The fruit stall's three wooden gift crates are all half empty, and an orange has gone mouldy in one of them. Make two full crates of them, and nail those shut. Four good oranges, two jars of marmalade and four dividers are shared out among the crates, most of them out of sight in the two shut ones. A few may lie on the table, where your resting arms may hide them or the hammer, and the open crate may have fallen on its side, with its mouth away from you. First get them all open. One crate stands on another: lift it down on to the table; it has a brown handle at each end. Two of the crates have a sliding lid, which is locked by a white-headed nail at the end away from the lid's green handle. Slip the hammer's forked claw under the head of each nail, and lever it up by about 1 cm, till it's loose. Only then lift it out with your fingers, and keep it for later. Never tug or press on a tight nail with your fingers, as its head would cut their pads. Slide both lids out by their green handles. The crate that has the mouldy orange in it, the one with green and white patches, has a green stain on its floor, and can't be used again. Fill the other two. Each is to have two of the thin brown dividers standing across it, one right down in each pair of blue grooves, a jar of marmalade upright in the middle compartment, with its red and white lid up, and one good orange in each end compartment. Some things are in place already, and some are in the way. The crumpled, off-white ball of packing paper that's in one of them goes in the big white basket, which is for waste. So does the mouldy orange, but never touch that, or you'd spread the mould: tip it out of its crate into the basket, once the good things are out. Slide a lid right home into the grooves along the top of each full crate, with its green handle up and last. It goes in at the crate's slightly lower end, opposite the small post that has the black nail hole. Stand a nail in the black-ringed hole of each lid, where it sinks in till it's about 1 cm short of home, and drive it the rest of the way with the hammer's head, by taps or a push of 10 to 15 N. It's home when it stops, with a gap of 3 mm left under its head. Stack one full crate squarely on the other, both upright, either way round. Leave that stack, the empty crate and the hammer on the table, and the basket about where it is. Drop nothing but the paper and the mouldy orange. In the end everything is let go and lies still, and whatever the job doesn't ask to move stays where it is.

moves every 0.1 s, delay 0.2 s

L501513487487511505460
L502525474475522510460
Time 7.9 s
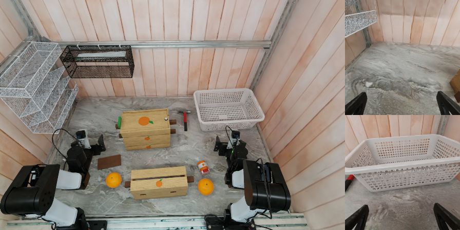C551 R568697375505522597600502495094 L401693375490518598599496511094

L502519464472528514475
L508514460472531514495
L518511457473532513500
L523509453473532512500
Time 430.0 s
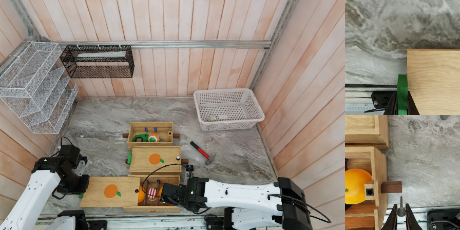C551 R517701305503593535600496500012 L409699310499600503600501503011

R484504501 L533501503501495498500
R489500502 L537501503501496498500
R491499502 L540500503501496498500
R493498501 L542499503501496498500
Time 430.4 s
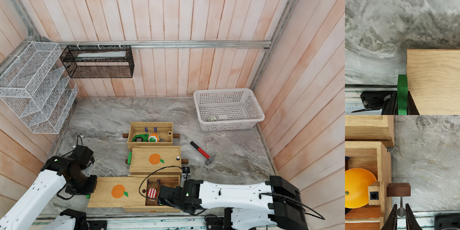C551 R514703305502593536600497502012 L418700310500600503600500502011

R493498501 L545498502500497498500
R493499501 L547498502500497498500
R493499501 L547498501500498498500
R494498501 L547499500499498498500
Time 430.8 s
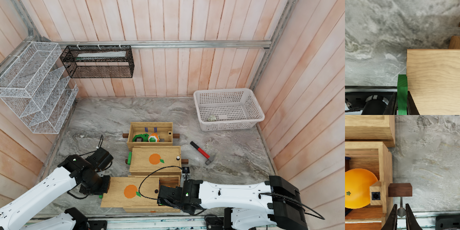C551 R513703305502593536600498502012 L432700311500600504600500502011

R496498502 L547500500499498497500
R498498502 L540500500499498497500
R498499502 L533500500499498497500
R498499502 L523500499498498497500
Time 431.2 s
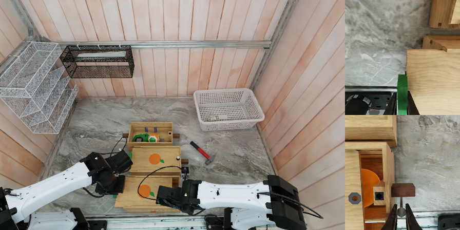C551 R512703305501593536600498501012 L446700311499600504600501501011

R498499501 L516500499498499498500
R498499501 L510500499
R498499501 L508500500
R506490501500500498500 L507500500
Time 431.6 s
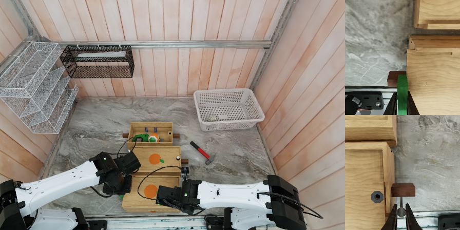C551 R512703305501593536600498501012 L450700311500600504600500502011

R514481499499500496500 L507500500
R512468500499500497500 L506500500
R510462499500499498500 L506500500
R510469499 L505500499
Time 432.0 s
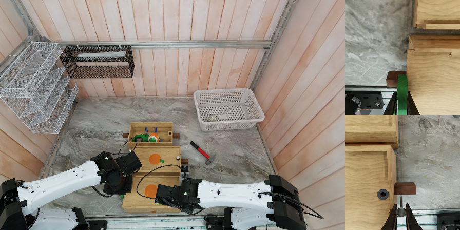C551 R511698305500593536600500501012 L450700311499600503600501502011

R509477501500499498500 L504500499
R506482503500499499500 L503500499
R504484503 L503500500
R502490506500499500500 L503500500
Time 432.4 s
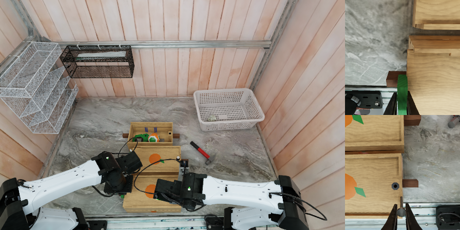C551 R509688306496593537600504501012 L450700311499600503600501503011

R502498507501499500500 L503500500
R502503507500499500500 L502500500
R500503506
R500506505
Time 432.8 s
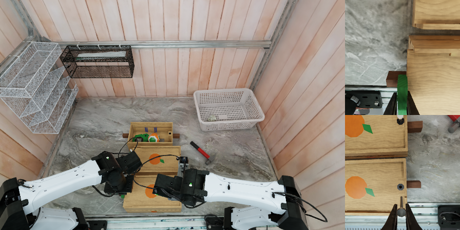C551 R507685308493592538600508500012 L451700311499600503600501503011

R500509503499498497500
R500511503499498496500
R502510502499498496500
R504509501499498496500
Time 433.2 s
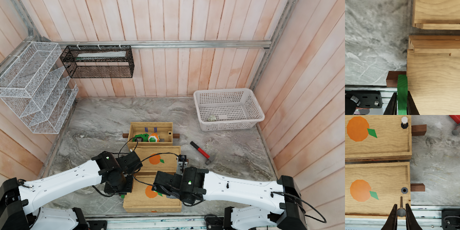C551 R505686310492592539600509500012 L451700311499600503600501503011

R506509500499498495500
R507509499498498495500
R507509499498499495500
R508507499499499496500
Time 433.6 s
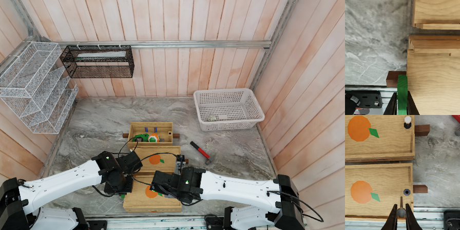C551 R504686310492592539600508500012 L451700311499600503600500503011

R508507499499499496500
R508506499499499496500
R508506499499499496500
R508506499499499496500
R507506499499499496500
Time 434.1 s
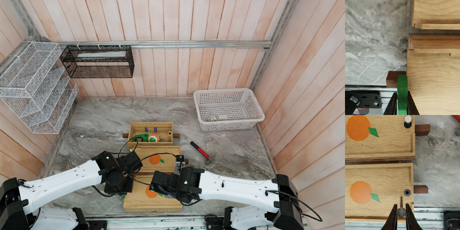C551 R504687310493592538600508500012 L451700311500600503600500503011

R506504499499499497500
R504502499
R503501499
hold
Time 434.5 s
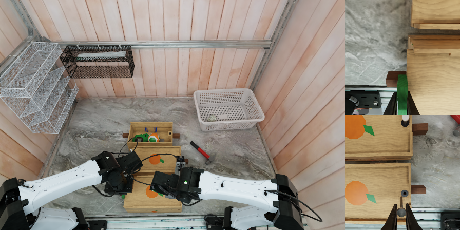C551 R506688310495592538600505501012 L451700311500600503600500503011

hold
hold
hold
hold
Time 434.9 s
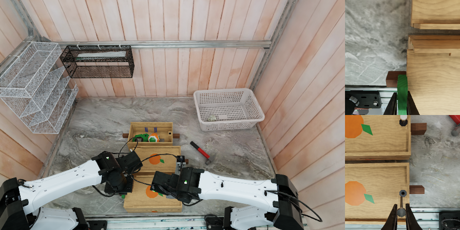C551 R506688310496592538600504501012 L451700311500600503600500503011

R500501501499501500500
R501503502499502499500
R501504502
R500506500499501498500
R499506500499500498500
R498506500499500497500
R497506500
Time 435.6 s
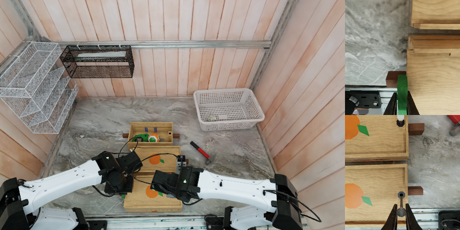C551 R507689311498593537600502500012 L451700311500600503600500503011

R497505500499500498500
R497504500499500498500
R497504500
R496506500499500497500
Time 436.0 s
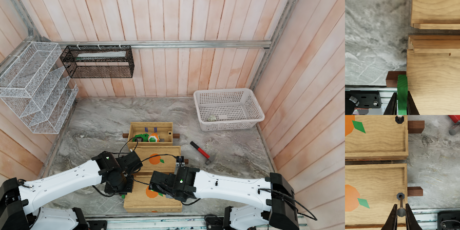C551 R507691311501593537600499500012 L451700311500600503600500503011

R496507500498500497500
R496507500498500496500
R496504500
R496502501
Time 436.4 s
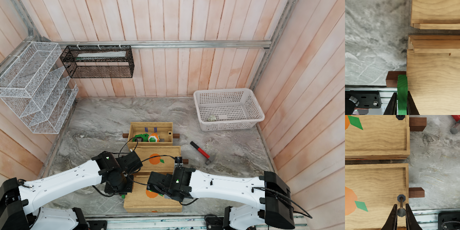C551 R506694311504593535600495500012 L451700311501600503600499503011

R496499501
R496499501
R496499500
R496499500
R496499500
R496499500
R496498500
R497498500
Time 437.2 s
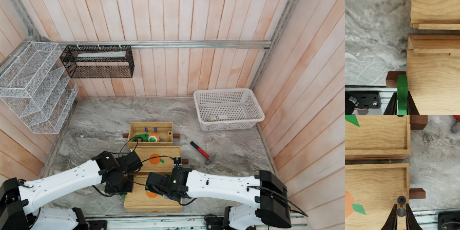C551 R506695311506593535600494500012 L451700311501600503600499503011

R497497500
R497498500
R498498500
hold
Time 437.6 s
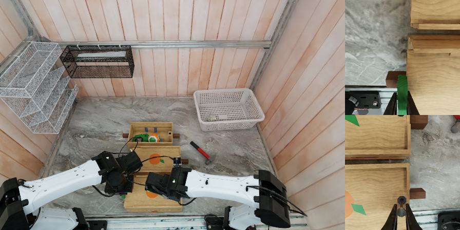C551 R506695311506594535600493500012 L451700311501600503600499503011

hold
hold
R500502500501499503500 L499500500500500500515
R501504499502498506500 L499500500500500500515
R501504499501498506515 L498500499500500501510
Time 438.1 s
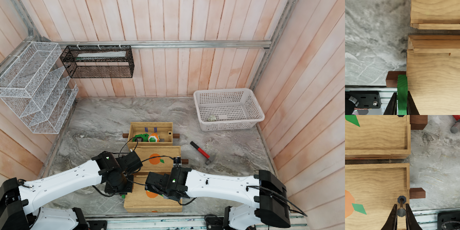C551 R506695311506594535600493500012 L452700311502600503600498503015

R501503499501498505515 L495500497
R500502500501499502510 L494500497
R503503500 L494500497
R504504500 L495500497
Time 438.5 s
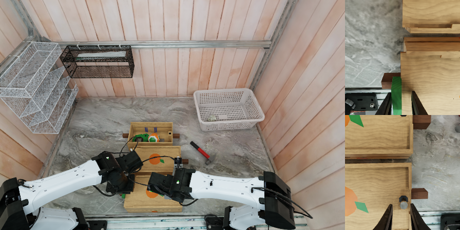C551 R505695311500593536600499501025 L453700311503600503600497503025

R505504500 L496500498
R504503500 L497500499
R503501500
L498494499
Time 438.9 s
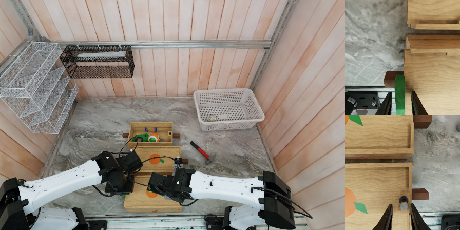C551 R506696311501594535600498501025 L452700311502600502600498503025

L497488498499500501500
R500488497497492499512 L499482499
R500476494493484497512 L502477502
R505465512491478503507 L504479503502500498500
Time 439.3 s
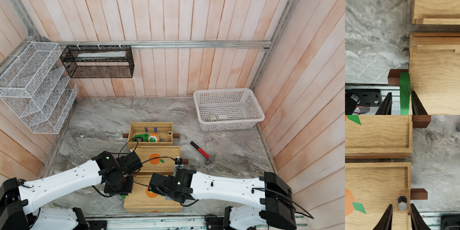C551 R506696311500594535600498503031 L451698310499600501600501503025

R511459532490475508500 L503483503
R524473549494474510500 L502488502
R525486552498471511500 L502491502
R523501553502470510500 L502493502
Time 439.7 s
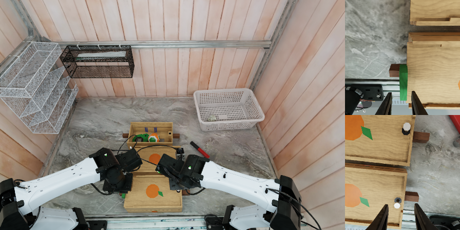C551 R512685321491595528599505515038 L451694310499600501600501502025

R520510555506469511500 L503494502
R517514558511470511500 L503494503502500497500
R515517563515470511500 L504494503502500497500
R515522564519472510500 L504495503502500497500
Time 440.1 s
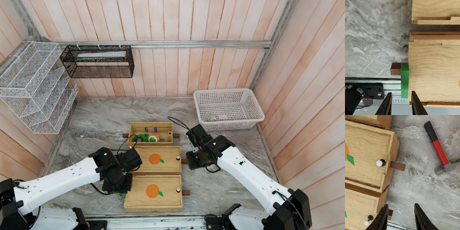C551 R526687339479594527594512531038 L451694310499600501600501502025

R516525565523473509500 L503496503
R513526557525475508500 L502499502
R510525551526477506500 L501499501
R503522538524480505500
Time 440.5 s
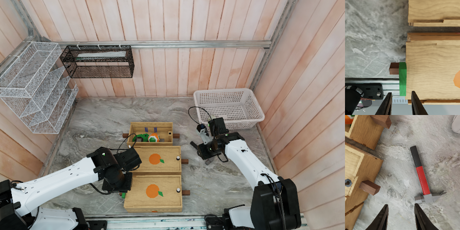C551 R537698356468588534586512549038 L451692310501600503600499502025

R500519530522483504500
R495513521519486504500
R494509516516489503500
R493505513512492503500
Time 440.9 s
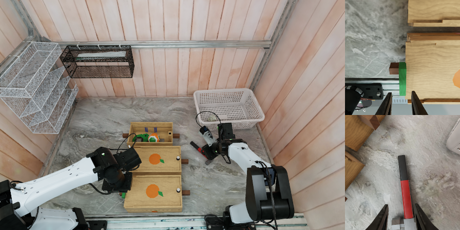C551 R541708362462582543578504562038 L451692310501600503600499502025

R493503511508494504500
R494501509505496504500
R494500506503496504500
R494500504502497504500
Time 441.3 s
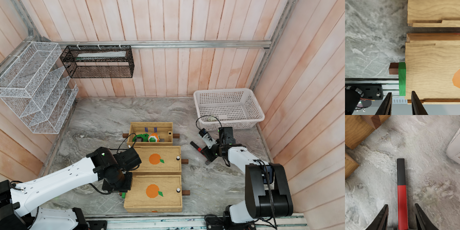C551 R541710364460578548575498566038 L452692311501600503600499502025

R494500503501497504500
R495501503501498504500
R494501503501498504500
R495501502501498504500
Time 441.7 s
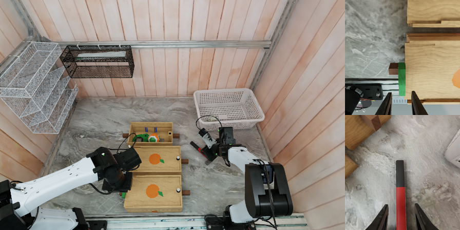C551 R540710365459577548574497567038 L452692311501600503600499502025

R497500501500499503500
hold
hold
hold
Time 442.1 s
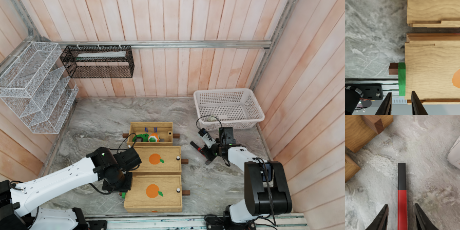C551 R539710365456576548573499568038 L452692311501600503600499502025

hold
hold
R500506503
R500512506501501500500
R500511505
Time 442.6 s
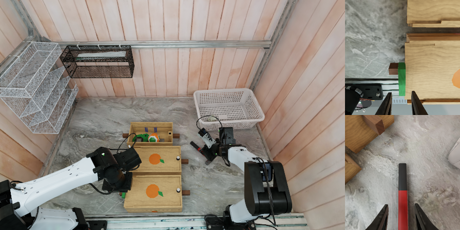C551 R539710365456576548573499568038 L452692311501600503600499502025

R500511503
R500508502
R500509502
R500510501
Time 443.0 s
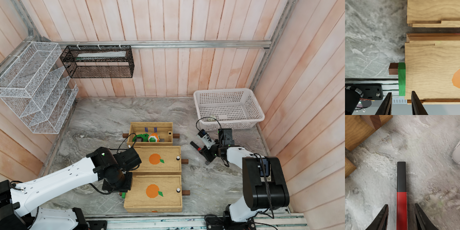C551 R539714366456575548573499568038 L452692311501600503600499502025

R500509501
R500506501
R501506500
R501507499499501500500
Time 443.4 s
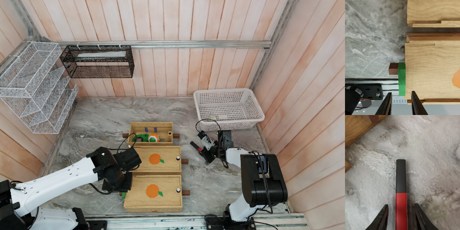C551 R539717366456575548573499568038 L452692311501600503600499502025

R501506498
R501504498
R501502499
R501502499
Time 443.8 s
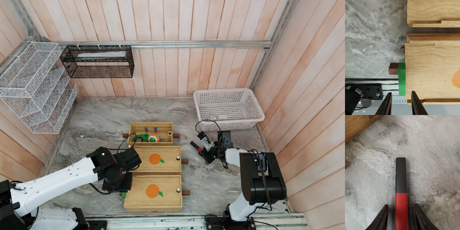C551 R539718366456575548573499568038 L452692311501600503600499502025

R501502499
R500502499
hold
hold
R500501499500500499462
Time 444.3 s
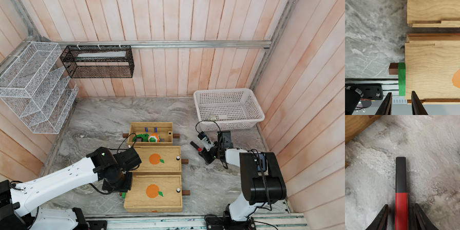C551 R539719366456576548573500568038 L452692311501600503600499502025

R500500500500500499462
R500500500500500499484
R501500500500500499484
R501500500500500499484
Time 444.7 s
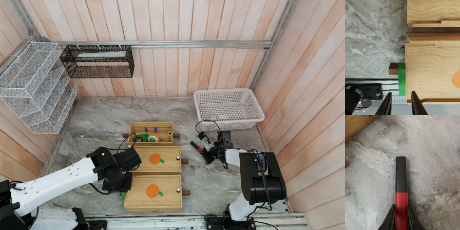C551 R539719366456576548573500568017 L452692311501600503600498502025

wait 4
R500489497500498499490
R498477493500495499490
R496462493505489499490
R493448498511484500490
R489443502517480501490
R486444501519477503490
R481449495520476503490
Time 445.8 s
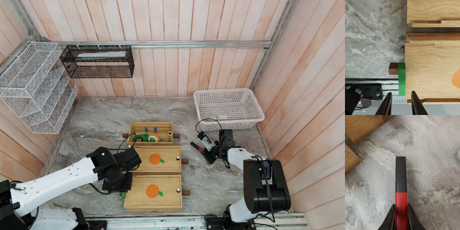C551 R539710364454575547566494575017 L452692311501600503600498502025

R478451493520475503490
R474450492522475503490
R472450491523474504490
R470450490524475504490
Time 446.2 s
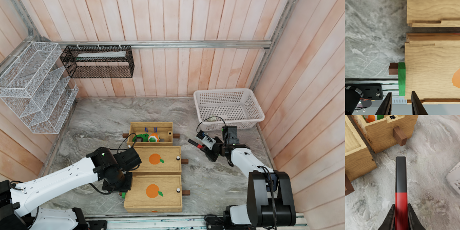C551 R536700362445569547551483584017 L452692311501600503600498502025

R466451488525474504490
R464454486525474504490
R464457485525475504490
R464461483525476504490
